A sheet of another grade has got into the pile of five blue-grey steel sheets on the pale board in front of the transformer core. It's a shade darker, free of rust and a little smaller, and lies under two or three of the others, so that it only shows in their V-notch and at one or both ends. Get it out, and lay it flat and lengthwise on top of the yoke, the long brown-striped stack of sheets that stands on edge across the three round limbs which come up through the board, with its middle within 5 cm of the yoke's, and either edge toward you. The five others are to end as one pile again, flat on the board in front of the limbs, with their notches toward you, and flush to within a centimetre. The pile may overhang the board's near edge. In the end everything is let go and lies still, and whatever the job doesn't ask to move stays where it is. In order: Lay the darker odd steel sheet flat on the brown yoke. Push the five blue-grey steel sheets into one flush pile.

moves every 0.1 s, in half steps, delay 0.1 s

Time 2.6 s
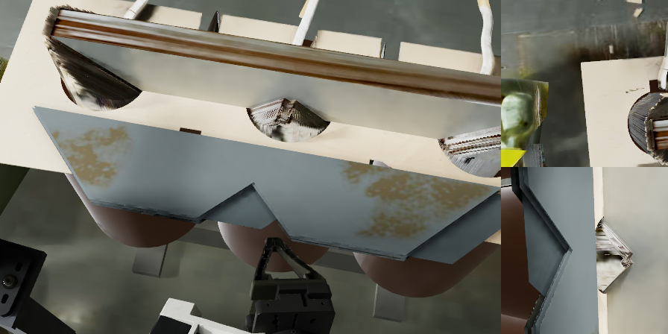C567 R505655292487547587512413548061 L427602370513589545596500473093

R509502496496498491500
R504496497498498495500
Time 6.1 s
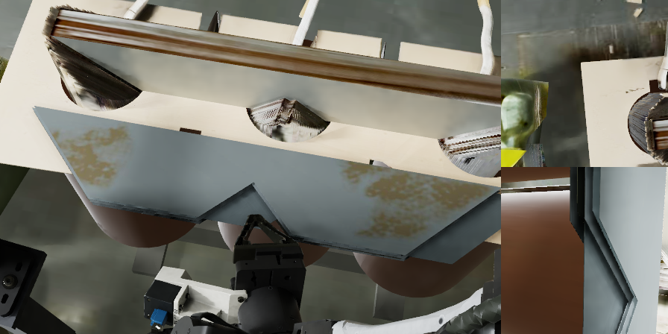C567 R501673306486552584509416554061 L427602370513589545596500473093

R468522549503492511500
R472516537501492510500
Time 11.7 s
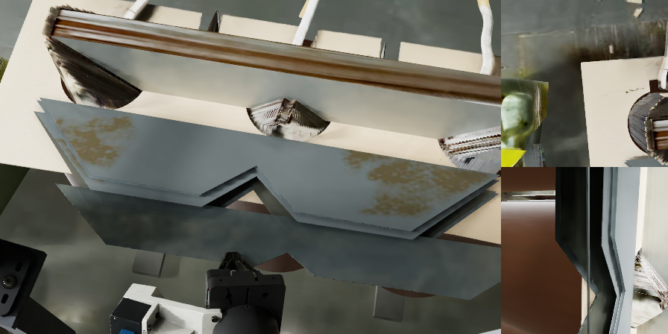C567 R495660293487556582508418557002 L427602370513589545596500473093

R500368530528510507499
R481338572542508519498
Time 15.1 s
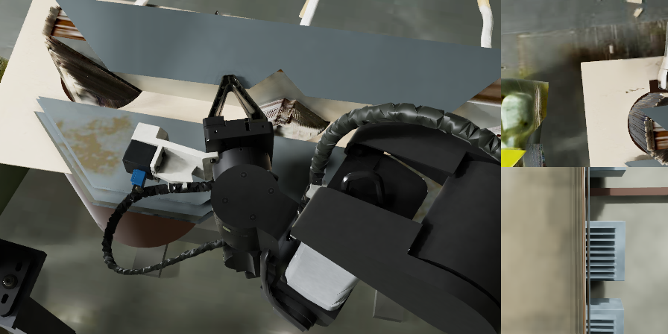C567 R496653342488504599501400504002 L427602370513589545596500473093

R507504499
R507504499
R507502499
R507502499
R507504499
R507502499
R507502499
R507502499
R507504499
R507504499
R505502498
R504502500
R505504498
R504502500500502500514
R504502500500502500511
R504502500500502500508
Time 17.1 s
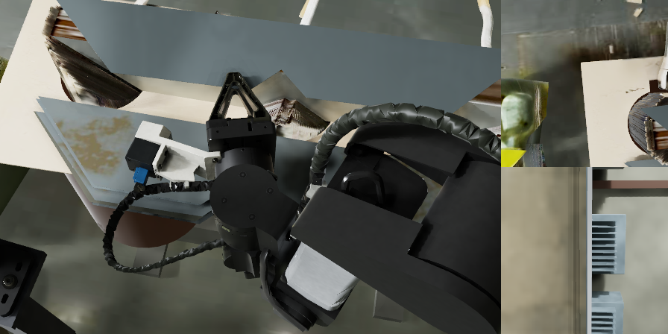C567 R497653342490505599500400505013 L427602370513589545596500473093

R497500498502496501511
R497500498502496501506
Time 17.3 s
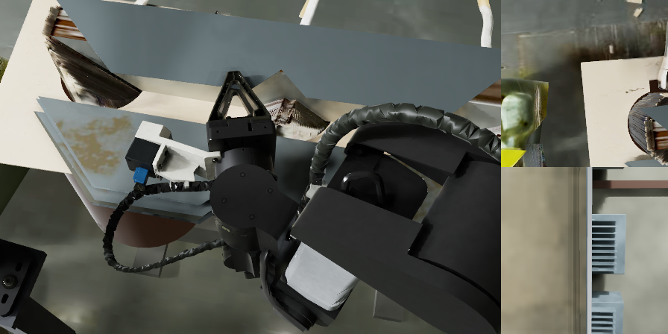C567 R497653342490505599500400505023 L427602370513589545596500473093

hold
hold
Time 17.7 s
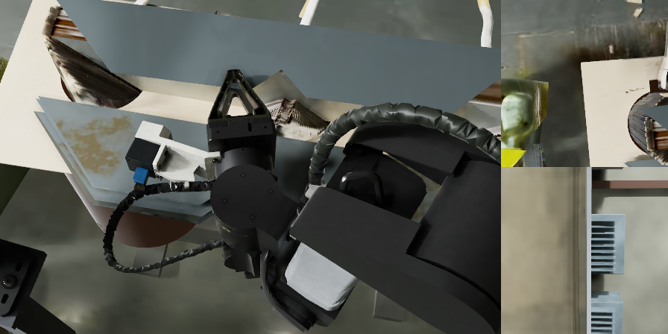C567 R497653342490504599500400504023 L427602370513589545596500473093

R530478471507514513500
R527486444501508510500
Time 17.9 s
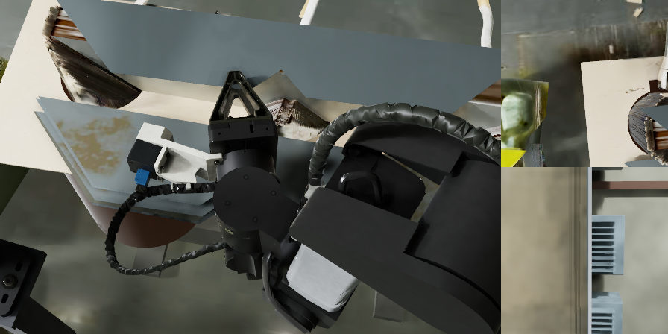C567 R499654341492504600500400504023 L427602370513589545596500473093

R514490421495500509500
R482506405474476527500
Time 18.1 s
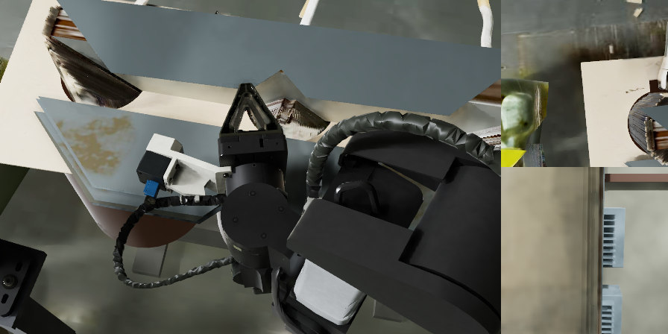C567 R500656335491506599499400506023 L427602370513589545596500473093

R458518403453458547500
R463526413440464567500
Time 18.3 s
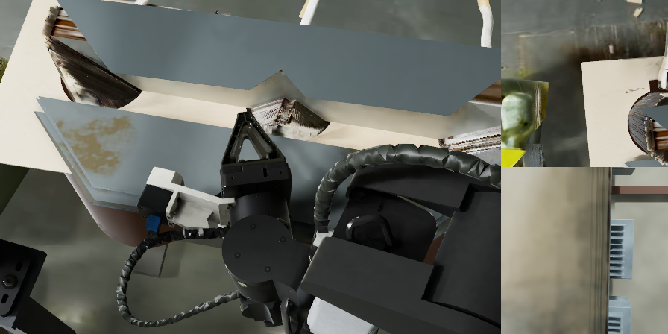C567 R498655327482511598507401513023 L427602370513589545596500473093

R476538420430476578500
R492550424422494578500
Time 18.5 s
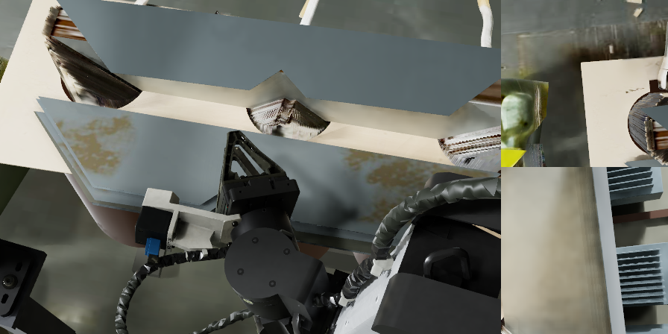C567 R495655320468522592528409532023 L427602370513589545596500473093

R501552428418506578500
R500544434414518576500
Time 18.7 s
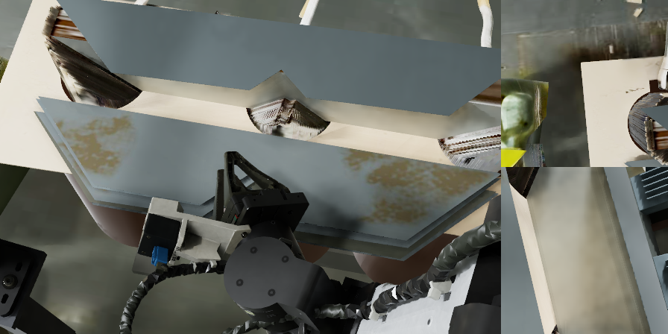C567 R495657317464529588541420543023 L427602370513589545596500473093

R501538436413526575500
R504538438411538570506
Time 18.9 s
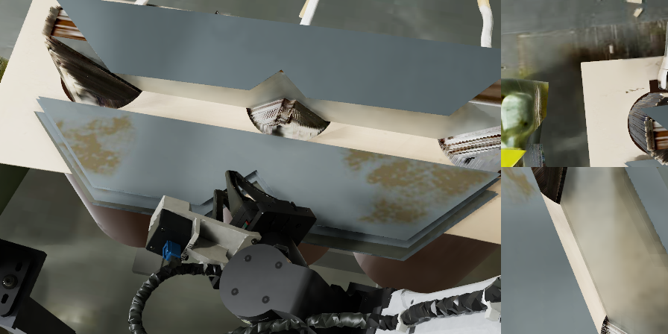C567 R495659312461540583556438556023 L427602370513589545596500473093

R506536439410546567506
R512540441411556558519
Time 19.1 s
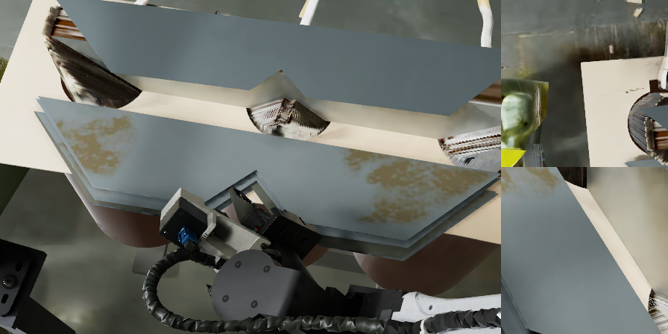C567 R494661308460549577570462560028 L427602370513589545596500473093

R521544441410562551516
R528552442412574538525
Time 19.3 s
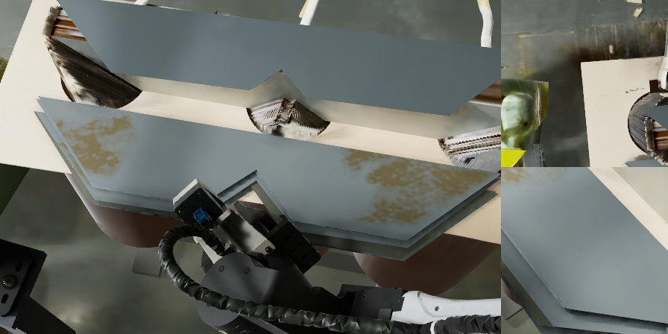C567 R494664304463560571581484556044 L427602370513589545596500473093

R532556442417582527517
R534560448423590515536
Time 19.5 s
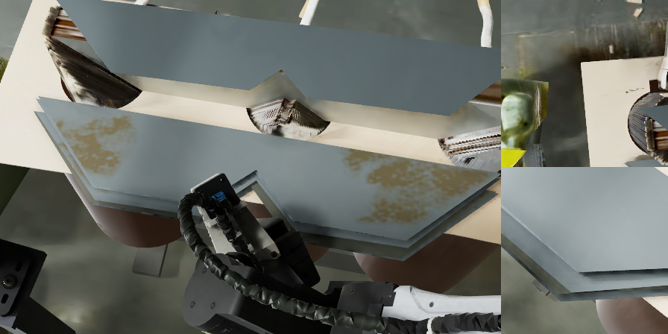C567 R495667301468570564590503542060 L427602370513589545596500473093

R542568450428596501527
R551572462442592489519
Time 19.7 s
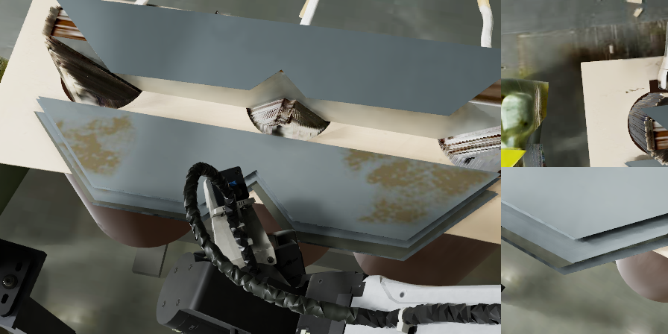C567 R495672298478580556597512521087 L427602370513589545596500473093

R554568473454584479506
R543556510480566482500
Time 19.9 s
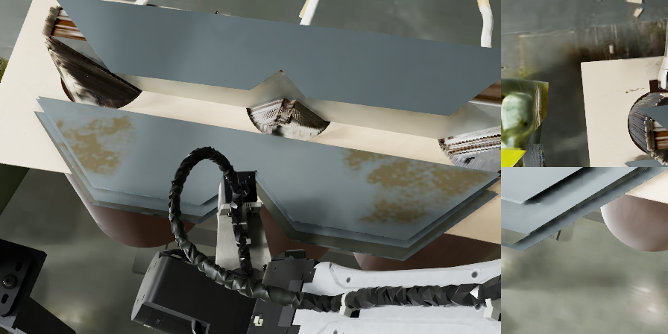C567 R496679296491587548599510500092 L427602370513589545596500473093

R527542542501550487500
R526518560508530486500
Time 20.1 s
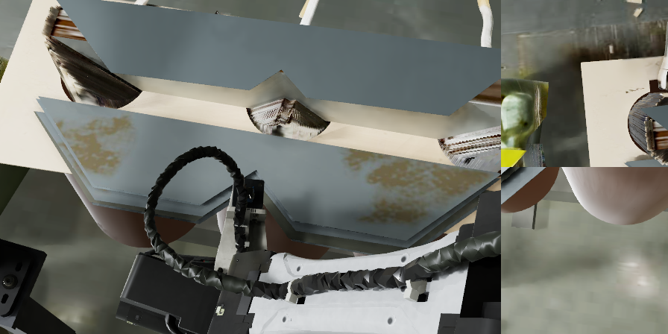C567 R498684297500590544599506487092 L427602370513589545596500473093

R522498567509512484500
R520484566508504486500
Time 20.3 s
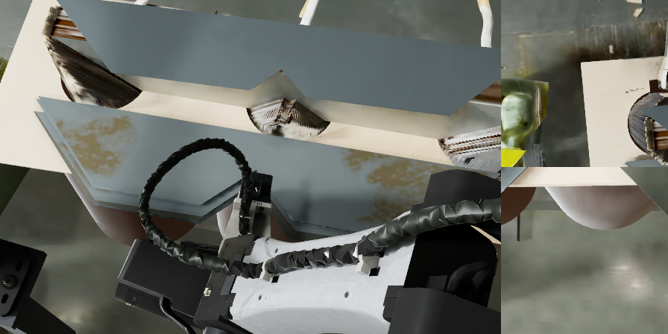C567 R499686302505589545598504480092 L427602370513589545596500473093

R520482563506500485500
R520484559504498484500
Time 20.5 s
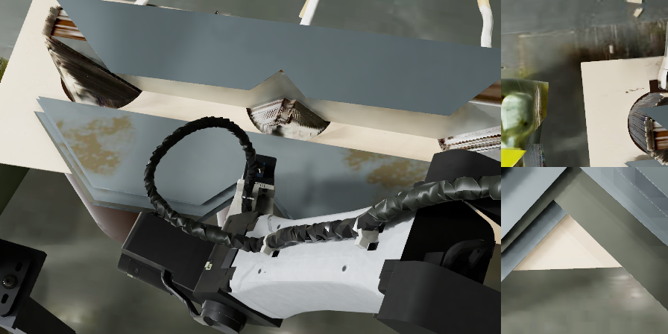C567 R500686306506589545598504480092 L427602370513589545596500473093

R522484560503498483500
R525482566502498485500
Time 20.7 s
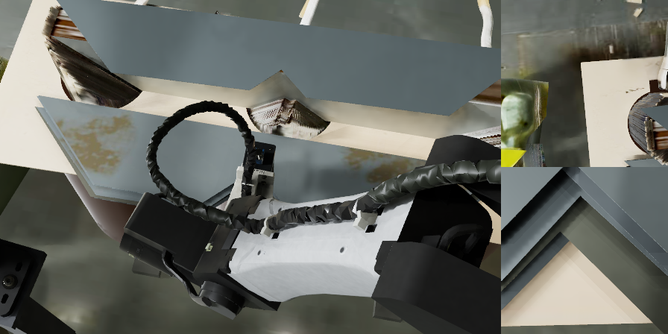C567 R500686310507590544598502480092 L427602370513589545596500473093

R526480569503498486500
R526478565506498485500
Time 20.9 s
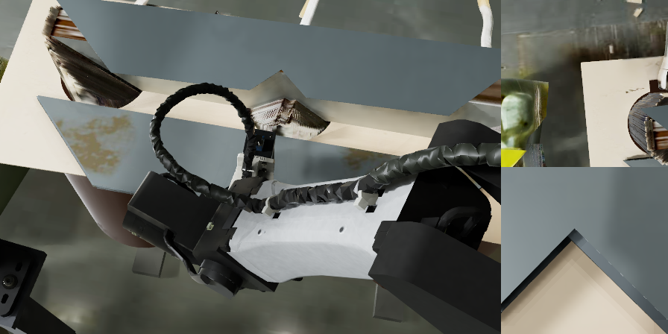C567 R500686310507591540598501481092 L427602370513589545596500473093

R526476574512500486500
R525476575518500485500
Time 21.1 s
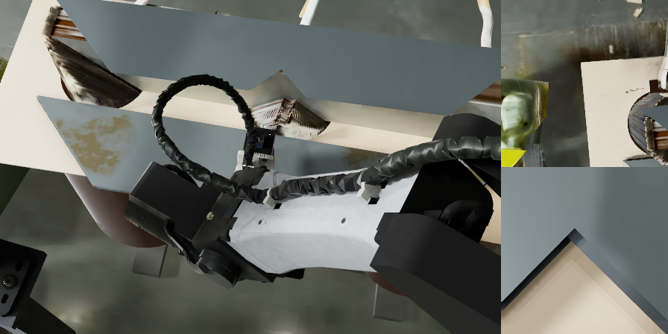C567 R500686310507593536598500481092 L427602370513589545596500473093

R525474575522500485500
R526474576524498486500
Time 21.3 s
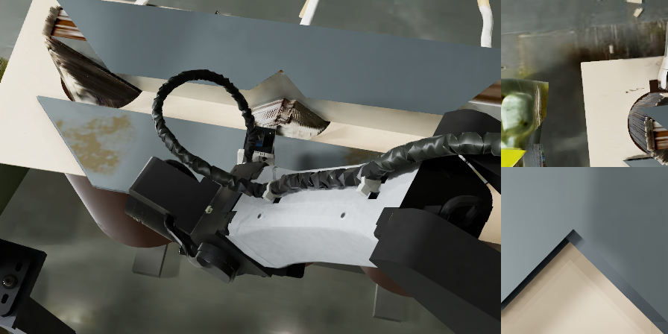C567 R500686310507594535598499481092 L427602370513589545596500473093

R525474578526498487500
R532474559525502484500
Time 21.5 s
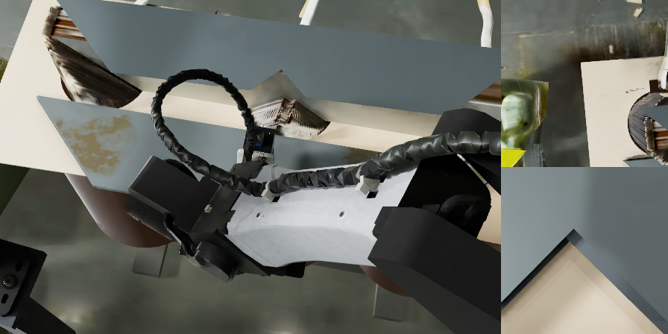C567 R500687310507594534598499481092 L427602370513589545596500473093

R539476540523506483500
R541468504521506479500
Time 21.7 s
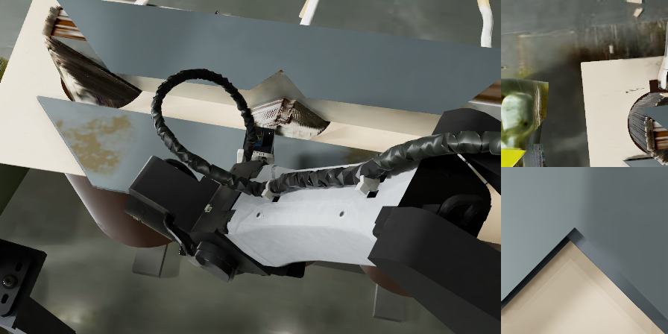C567 R500687310507594534598499481092 L427602370513589545596500473093

R543462471518506476500
R530430450512504482500
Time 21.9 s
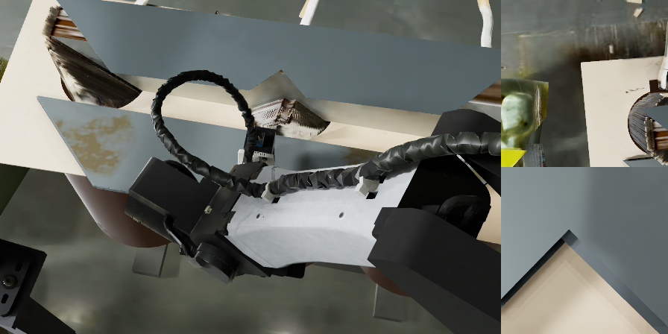C567 R502686310510592537598498480092 L427602370513589545596500473093

R510400432504504493500
R505372441497506498500
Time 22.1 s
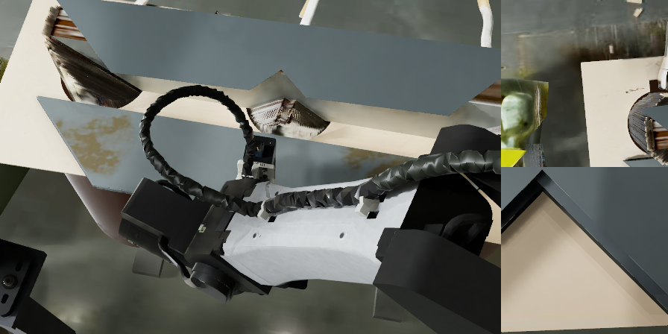C567 R501682304510592539598497482092 L427602370513589545596500473093

R510362457491508500500
R521366475489506496500
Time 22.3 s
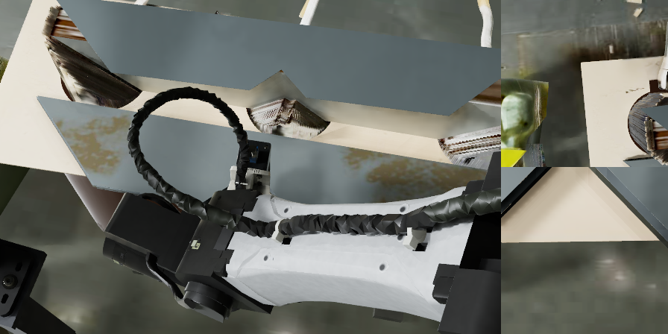C567 R498672302507592539598501481092 L427602370513589545596500473093

R536376481488502489500
R543398485490500485500
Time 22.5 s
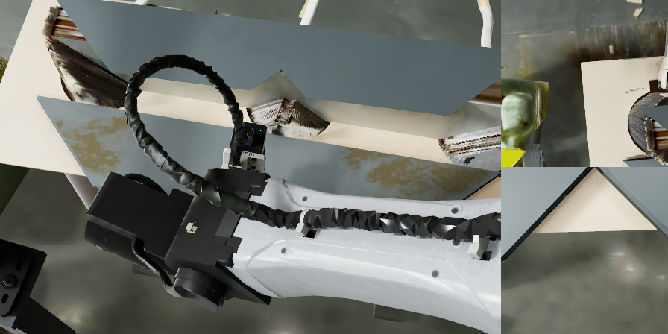C567 R497661301505593536598503481092 L427602370513589545596500473093

R543414488491498484500
R544432490493498484500
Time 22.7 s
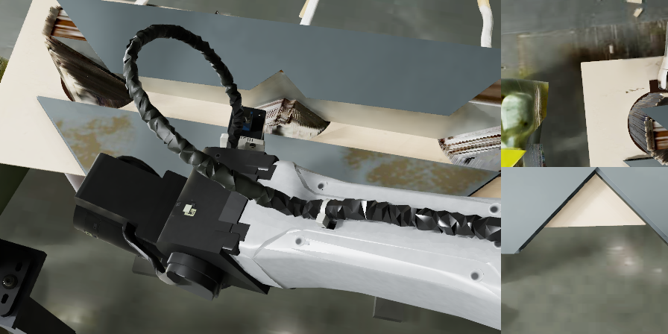C567 R497656301506594535598501481092 L427602370513589545596500473093

R541440493494498485500
R528450507507500492500
